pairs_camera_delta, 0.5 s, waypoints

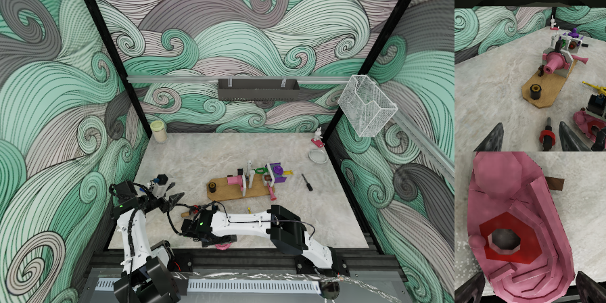R -23 364 786, 19 50 84, 97 -22 -8, 95. L -202 154 746, 67 -27 69, 70 54 -47, 62. Camera 861, 0 -65 -76

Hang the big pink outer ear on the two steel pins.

R: position x=-1 y=-1 z=-1 rotation rx=+0.0 ry=+0.2 rz=-0.2 grip=-47 | L: position x=+0 y=+0 z=+0 rotation rx=+0.0 ry=+0.0 rz=+0.1 grip=+1
